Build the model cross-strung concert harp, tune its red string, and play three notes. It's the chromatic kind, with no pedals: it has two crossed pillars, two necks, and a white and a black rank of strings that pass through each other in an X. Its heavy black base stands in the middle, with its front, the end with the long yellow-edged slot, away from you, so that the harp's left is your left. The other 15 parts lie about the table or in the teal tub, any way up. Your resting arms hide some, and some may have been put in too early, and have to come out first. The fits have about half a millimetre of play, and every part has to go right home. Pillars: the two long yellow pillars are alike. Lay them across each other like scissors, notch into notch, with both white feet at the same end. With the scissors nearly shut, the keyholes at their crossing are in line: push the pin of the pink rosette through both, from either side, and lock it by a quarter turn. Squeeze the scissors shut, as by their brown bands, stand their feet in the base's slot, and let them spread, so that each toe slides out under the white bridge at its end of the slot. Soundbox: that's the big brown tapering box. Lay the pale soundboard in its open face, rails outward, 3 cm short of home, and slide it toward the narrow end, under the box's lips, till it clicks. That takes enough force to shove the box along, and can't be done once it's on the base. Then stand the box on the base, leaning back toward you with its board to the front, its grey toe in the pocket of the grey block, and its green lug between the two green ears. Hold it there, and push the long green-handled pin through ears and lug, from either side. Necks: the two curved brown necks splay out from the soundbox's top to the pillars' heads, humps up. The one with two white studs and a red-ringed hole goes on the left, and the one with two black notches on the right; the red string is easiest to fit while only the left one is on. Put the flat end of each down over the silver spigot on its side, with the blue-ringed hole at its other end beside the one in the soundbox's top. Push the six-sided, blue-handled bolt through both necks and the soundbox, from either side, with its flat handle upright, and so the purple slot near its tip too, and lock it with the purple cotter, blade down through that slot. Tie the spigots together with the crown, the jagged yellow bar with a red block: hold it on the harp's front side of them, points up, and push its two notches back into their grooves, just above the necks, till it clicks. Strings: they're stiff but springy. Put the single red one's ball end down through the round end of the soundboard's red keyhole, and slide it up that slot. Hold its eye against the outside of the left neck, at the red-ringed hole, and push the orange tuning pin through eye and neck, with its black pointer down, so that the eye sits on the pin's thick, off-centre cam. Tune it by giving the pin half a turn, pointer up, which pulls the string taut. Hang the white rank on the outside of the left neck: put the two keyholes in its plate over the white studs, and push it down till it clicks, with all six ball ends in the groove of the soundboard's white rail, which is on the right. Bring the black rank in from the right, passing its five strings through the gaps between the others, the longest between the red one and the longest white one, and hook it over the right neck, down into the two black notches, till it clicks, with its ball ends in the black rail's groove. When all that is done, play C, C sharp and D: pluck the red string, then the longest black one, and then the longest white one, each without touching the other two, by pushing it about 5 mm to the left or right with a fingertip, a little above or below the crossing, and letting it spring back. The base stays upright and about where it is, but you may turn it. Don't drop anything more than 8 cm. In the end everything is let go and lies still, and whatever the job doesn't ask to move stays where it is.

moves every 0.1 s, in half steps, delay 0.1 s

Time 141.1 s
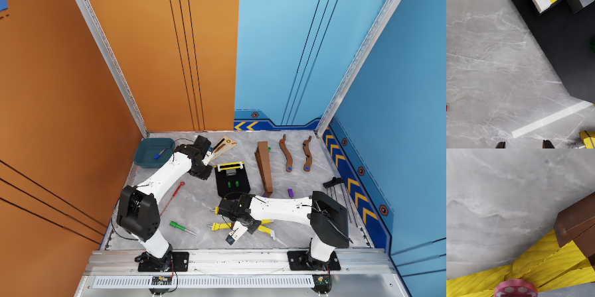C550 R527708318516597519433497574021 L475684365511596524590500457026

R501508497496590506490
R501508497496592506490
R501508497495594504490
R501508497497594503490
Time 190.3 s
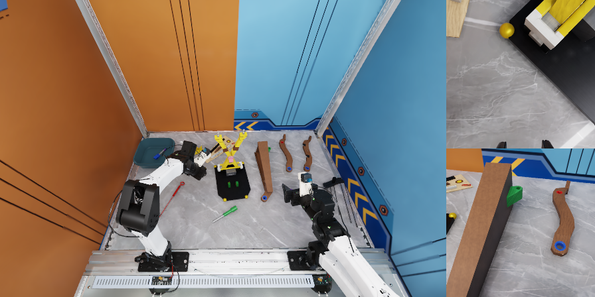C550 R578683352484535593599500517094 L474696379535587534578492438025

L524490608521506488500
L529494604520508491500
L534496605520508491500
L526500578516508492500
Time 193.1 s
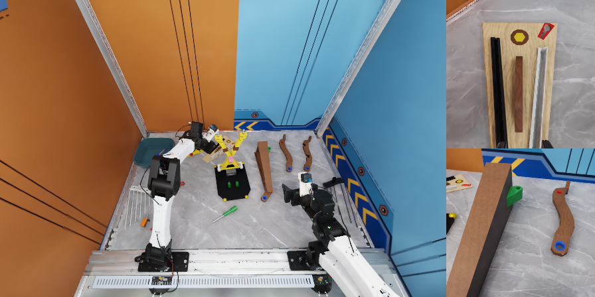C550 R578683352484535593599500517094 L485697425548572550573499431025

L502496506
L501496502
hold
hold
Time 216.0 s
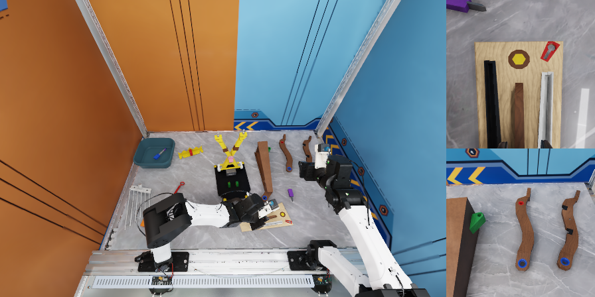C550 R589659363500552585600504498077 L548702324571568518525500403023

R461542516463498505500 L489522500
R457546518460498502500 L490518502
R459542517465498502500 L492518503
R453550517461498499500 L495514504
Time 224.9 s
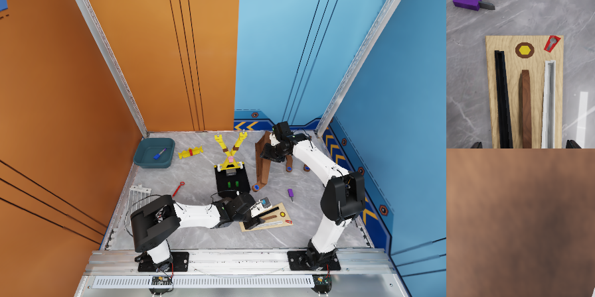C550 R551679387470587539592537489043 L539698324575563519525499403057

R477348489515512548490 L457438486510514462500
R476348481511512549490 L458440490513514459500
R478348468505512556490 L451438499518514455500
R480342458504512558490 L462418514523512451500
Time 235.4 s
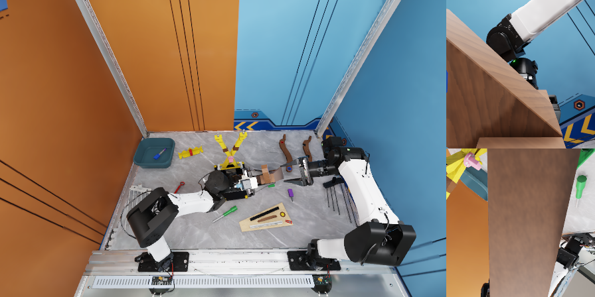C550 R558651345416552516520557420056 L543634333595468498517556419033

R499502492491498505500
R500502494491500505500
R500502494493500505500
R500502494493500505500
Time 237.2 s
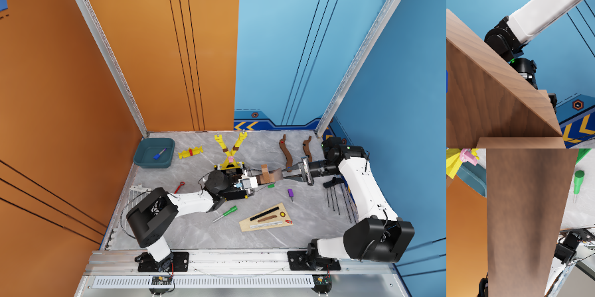C550 R558651344415551513522557421025 L543634333595469498516554417033

R488550483531464469500 L456500518453504522490
R489554483531464468500 L449506518445504524490
R494558483531462468500 L443514514439504526490
R496560482531462468500 L442522510435504526490
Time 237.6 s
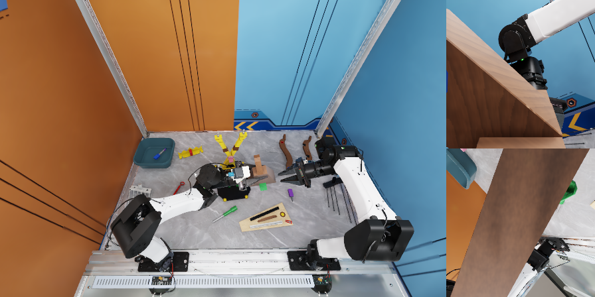C550 R555655341418558507541565436025 L535630337597475503514541410033

R498560484531460469500 L443528506432502525490
R498560484531460469500 L443534502430502523490
R501558485531460469500 L444538497430502523490
R501558485531458469500 L442540493429500522490
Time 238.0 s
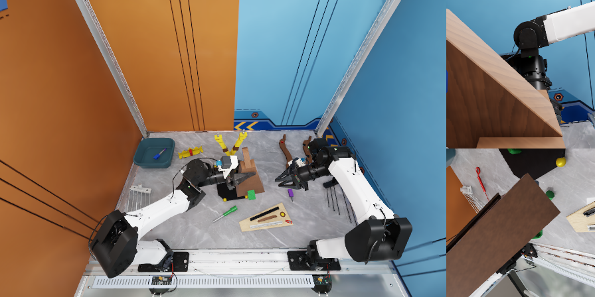C550 R553660338424565501558568455025 L525627338598483509513519403033

R503556484530458472500 L443542489428500520490
R503554484530458472500 L441546485426500518490
R503554486530456472500 L444550480426500518490
R503554486530456472500 L445552477425498517490
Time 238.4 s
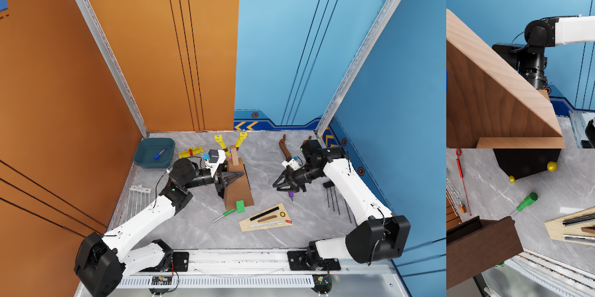C550 R552665336431573496572567479025 L514627337598491515515495401033

R505552485528456473500 L447556472424498515490
R508554486528456473500 L447558472426496512490
R510552486527456475500 L456562480426496512490
R510552488527454475500 L465564487426496512490
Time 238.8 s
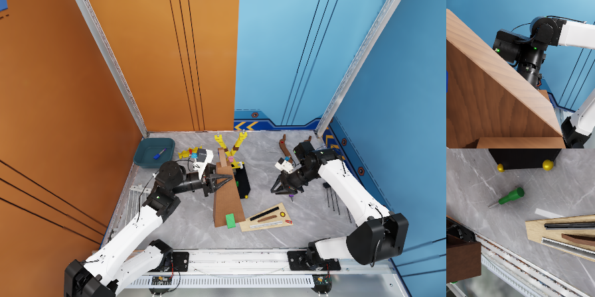C550 R551670333439579492579561504025 L505628333598498521519471406033

R510550488527454475500 L479570501426496512490
R509548488527452475500 L487572511426496512490
R510548488527452475500 L494570517426496512490
R513548489525454476500 L497566520427496510490
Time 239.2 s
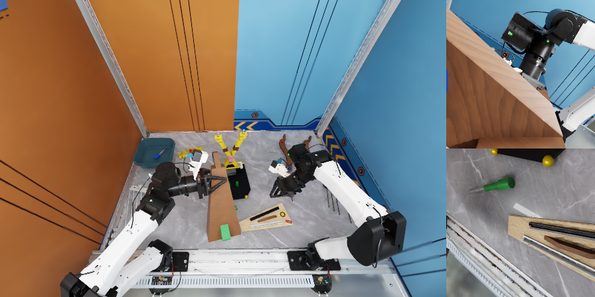C550 R551674331447584489579553530025 L501635333597507524524448418033

R513546489525454476500 L497560520429496509490
R514546491525452476500 L496554518430496506490
R514544491525452476500 L495548515432496506490
R516542492523452477500 L494548513432494506490
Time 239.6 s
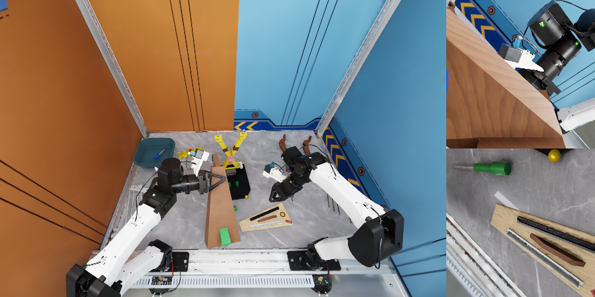C550 R550678329456589488572543554025 L500643338595518525530429436033

R516542492523452475500 L493548509429494504490
R516540492523452475500 L494548506429494504490
R518542491521452475500 L493548505429494503490
R519542493521452475500 L492548501429494503490
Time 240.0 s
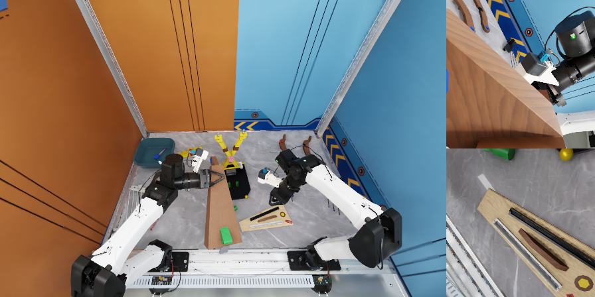C550 R550680328464592488561533572025 L498649342593525526535418455033

R519540495521452475500 L491548499426492501490
R519538495521450475500 L490546497426492501490
R519536495519450476500 L489546493426492501490
R519536495519450476500 L490544491425492500490
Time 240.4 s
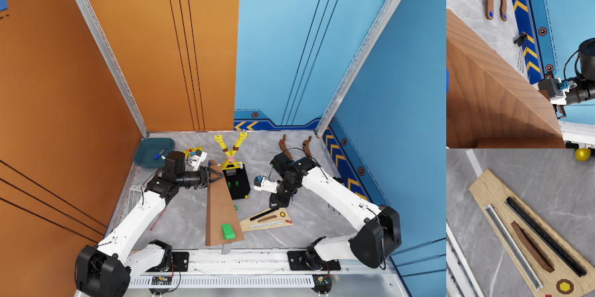C550 R551683327474596490541521589025 L496655345591534524539410482033

R519536495519450476500 L489544487425492500490
R520536497519450476500 L490542484425490498490
R521534499519450476500 L490540484425490498490
R521532499518450474500 L489540483423490498490
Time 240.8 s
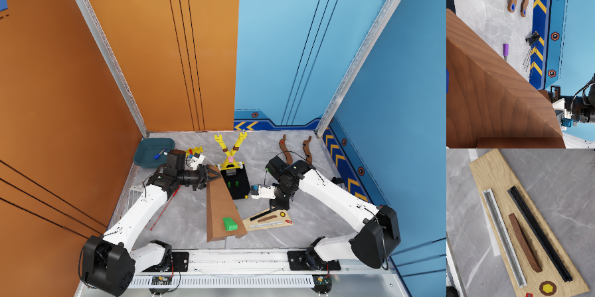C550 R551686326482598492518511598025 L494661347588541522541409507033

R521532499518450474500 L489538481422490496490
R523530498516450475500 L490538478422488496490
R523530498515456476500 L490536472421488495490
R522526501513460476500 L490534472421488495490
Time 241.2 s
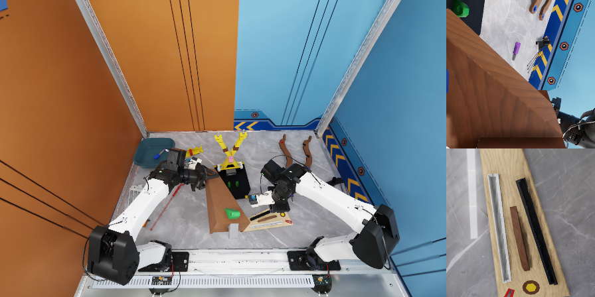C550 R551688325490599496494503600025 L492666349586548519540414532033

R519524499511468479500 L490530472419486493490
R519524499510474481500 L489528470419486493490
R519522499506484483500 L490526467419484493490
R519520499505492485500 L491526465418484491490
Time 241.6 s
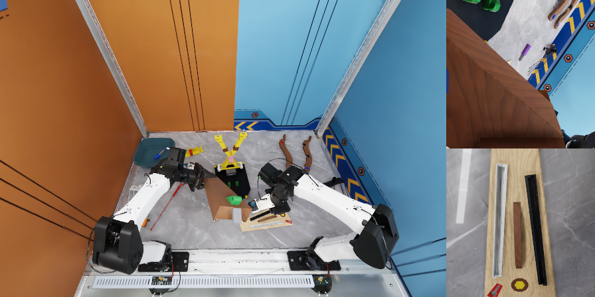C550 R551689325494600499478500597025 L489671350584552514537425555033

R520516501504496488500 L491524465418484491490
R517516500504498488500 L491522463417484490490
R517516500504498488500 L491518463417482490490
R515514499502500489500 L492516460417482490490
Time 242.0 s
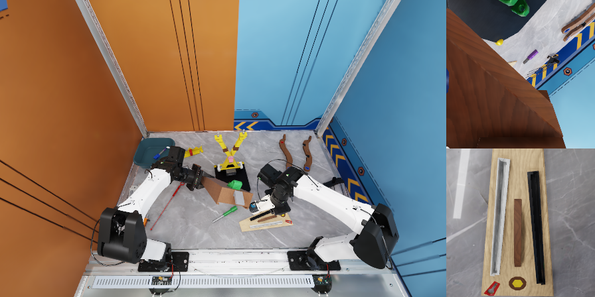C550 R552690325495600500475499597025 L487674350583555510532439573033

R511508500502500493500 L494512460416482490490
R505504502 L494512460415482488490
R503504501 L495510457415480488490
L494508455415480488490
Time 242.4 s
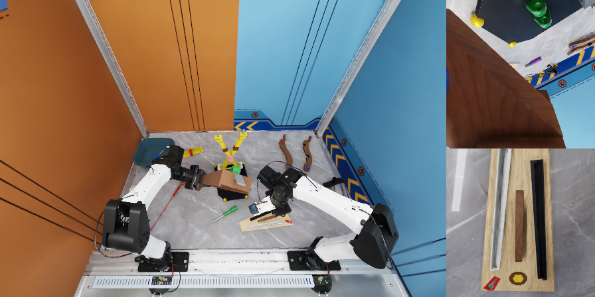C550 R553691325500600501474499597025 L484678350581558504523461589033

L497504456415478488490
L496500459414478487490
L496498459414476487490
L495498457412476487490
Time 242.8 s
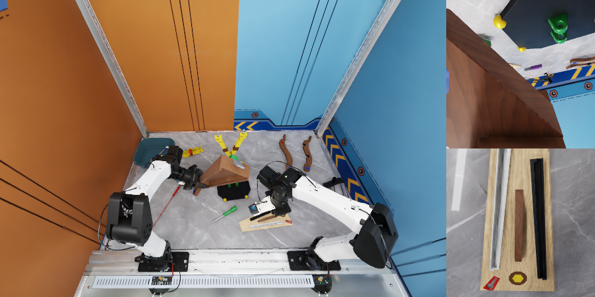C550 R553691325500600501474499597025 L482680350581559499514483598033

L499494458416478486490
L502492459422480486490
L503488461431482485490
L505486462437486485490
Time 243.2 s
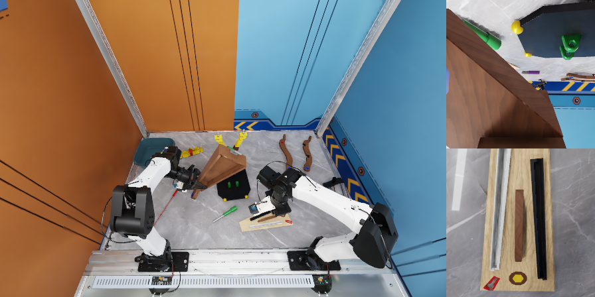C550 R553691325500600501474499597025 L480682350581559494504504600033

L508484463447488483490
L510482462453492483490
L511480460458492483490
L512482462458494485490
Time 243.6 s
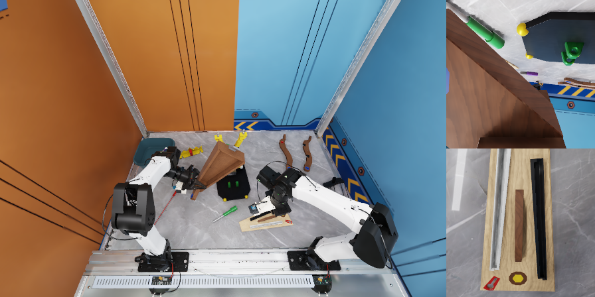C550 R553691325500600501474499597025 L479683350581558493501511599033

L512482462460494485490
L510482464463494486490
L507482468470496488490
L507484472476498492490
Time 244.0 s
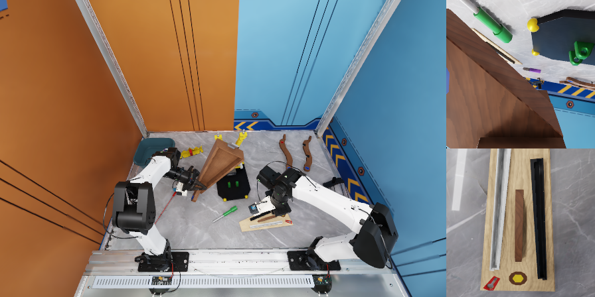C550 R553691325500600501474499597025 L480682348583554490500519598033

L504490477481500494490
L502494482487500498490
L500498489494500500490
L500500494
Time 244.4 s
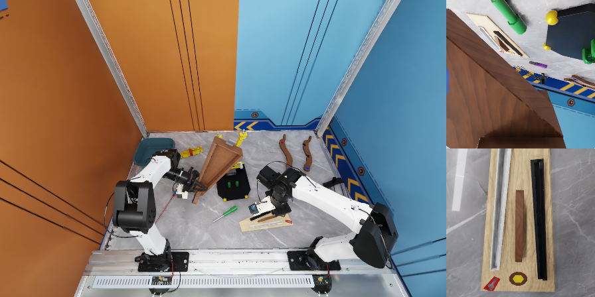C550 R553691325500600501474499597025 L481680346585550486499528596033

hold
hold
hold
R495518504503500503500
R489534510506500504500
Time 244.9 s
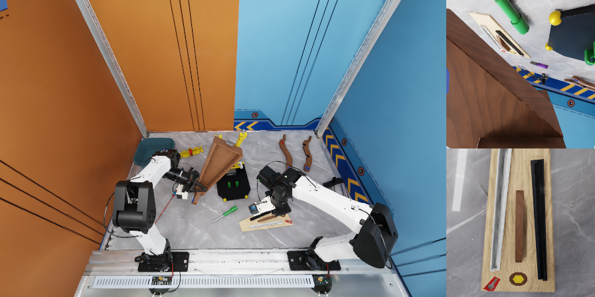C550 R553691325500600501474499597025 L481680345585550486499529596033

R489550510504500505500
R488552513506502506500
R488536513506502506500
R488530513506502506500
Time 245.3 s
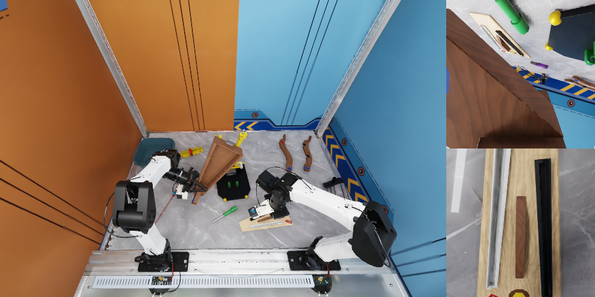C550 R553700325500600501474499597025 L481680345585550486499529596033

R487526516506500506500
R491530512
R493524509
R494518506501500502500
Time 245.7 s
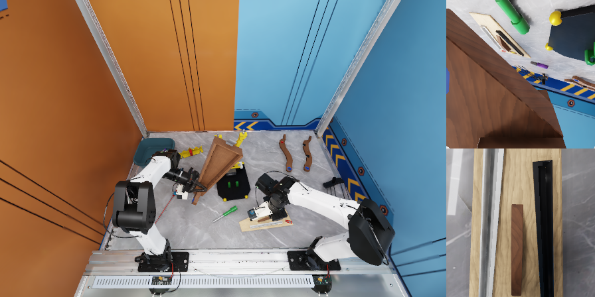C550 R553705325499600502474498597025 L481680345585550486499529596033

R495514504
R500516500
R503516497499500498500
R501514497
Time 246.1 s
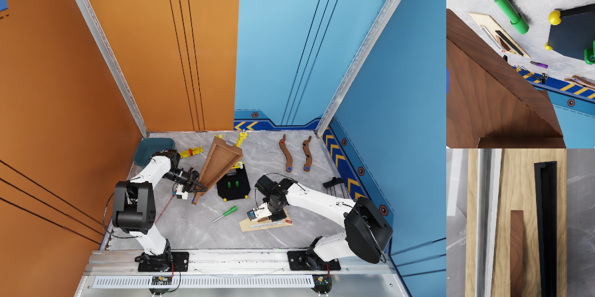C550 R553708325499600501474499597025 L481680345585550486499528596033

R500512500
R501508502
hold
hold
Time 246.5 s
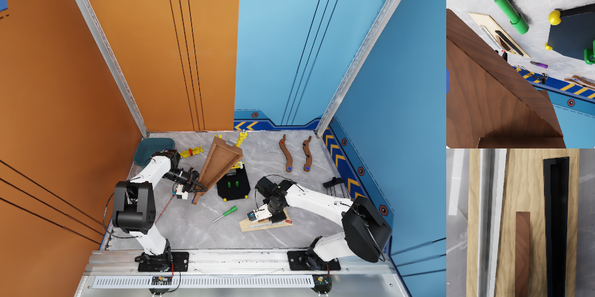C550 R553710324500600501474499597025 L481680345585550486499528596033

hold
hold
hold
hold
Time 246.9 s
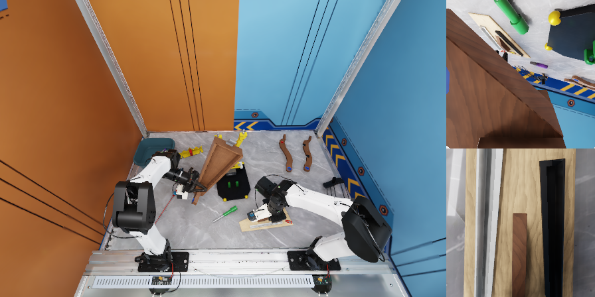C550 R553710325499600501474499597025 L481680345585550486499528596033

R501504502
R499510503
R499510503
R499514503
R499514503
R499510503
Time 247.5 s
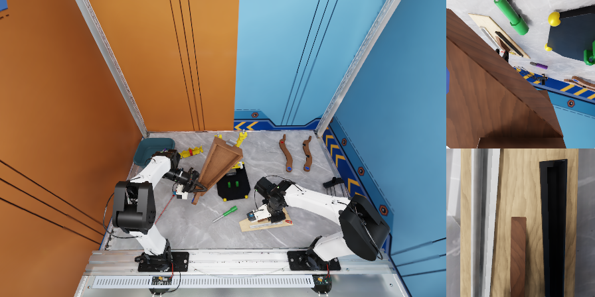C550 R553711325499600501474499597025 L481680345585551486499528596033

R500512500
R502512499
R502512499
R502506499
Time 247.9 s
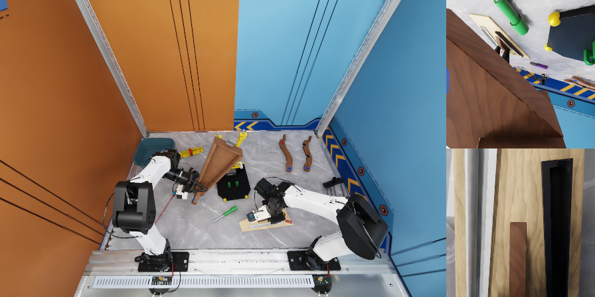C550 R553713325499600501474499597025 L481680345585551486499528596033

hold
hold
hold
hold
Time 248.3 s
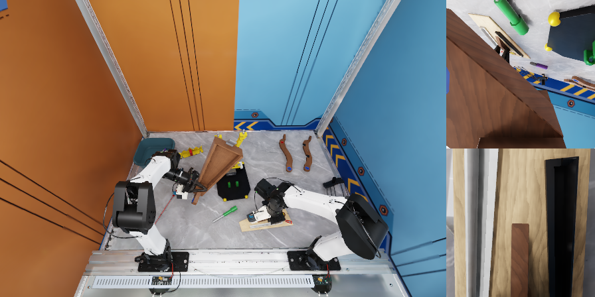C550 R553714325499600501474499597025 L481680345585551486499528596033

R500500500500500500476
R501500502500500500476
R500500500500500500492
R500500500499500498493
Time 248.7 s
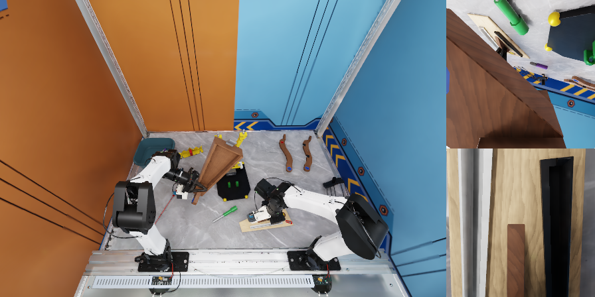C550 R553714325499600501474499597009 L481680345585551486499528596033

R500500500499500498493
R500500500500500500493
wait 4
R505478496497500497493
R512456491495500493493
R510432498500496494493
R507416508508494493493
R503396520520486491493
R502384529529478487493
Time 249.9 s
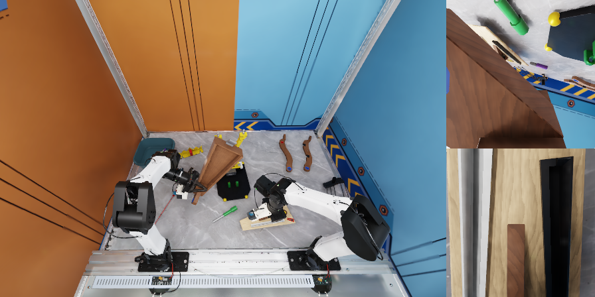C550 R553706325502600502474499596009 L481680345585551486499528596033

R501372532535472485493
R505364530539470484493
R508360527543470484493
R508356527545470484493
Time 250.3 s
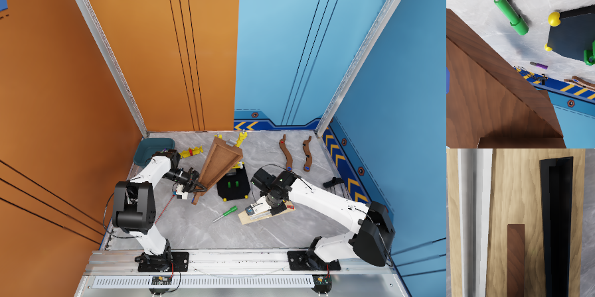C550 R550689330505598519462485591009 L481680345585551486499528596033

R501358532548472487493
R492362537551472488493
R478370544553474489493
R467372548554476491493
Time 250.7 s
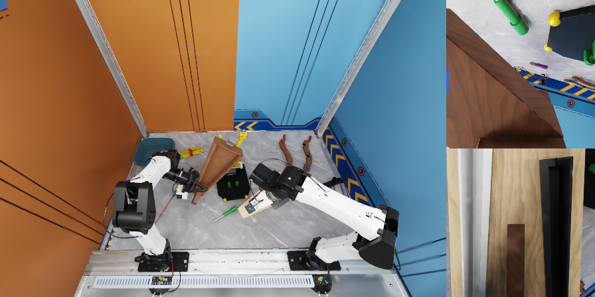C550 R547670334505592540448468579009 L481680345585551486499528596033

R456372550554478491493
R448376551556480490493
R446374545556482490493
R446366539559486493493
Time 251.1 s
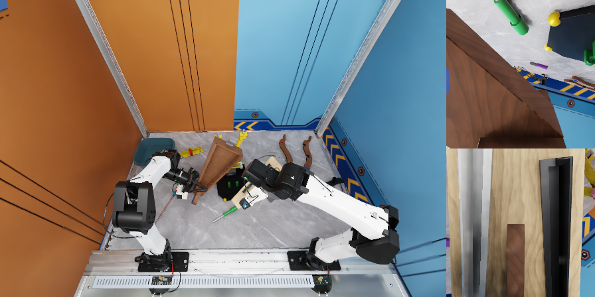C550 R537653339500580560438453562009 L481680345585551486499528596033

R442356534561488497493
R441352530563490498493
R436376528562492494493
R433396527559494491493
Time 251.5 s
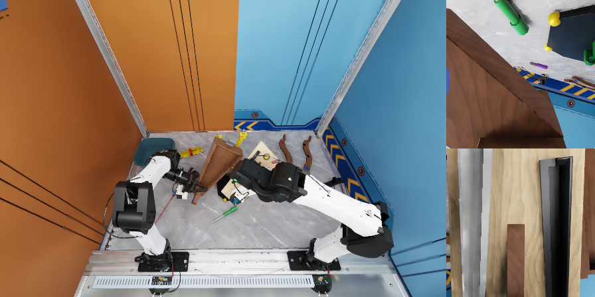C550 R526636342495563577431442543009 L481680345585551486499528596033

R449424523549498493493
R446444522545502490493
R447456519543502489493
R450462516539504490493
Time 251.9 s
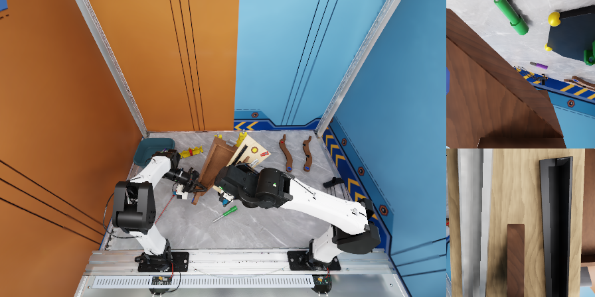C550 R515632343495549587423442528008 L481680345585551486499528596033

R455468512535504491493
R467470510531504493493
R473470508528504494493
R479474506526504495493
